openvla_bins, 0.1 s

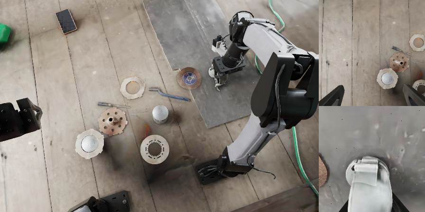R 255 -132 728, -1 34 94, 95 -29 12, 47. L -327 27 409, -14 -14 98, 95 -29 10, 92. Camera 688, 0 -30 -95

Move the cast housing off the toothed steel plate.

128 128 129 128 128 129 117 128 128 128 128 128 128 255
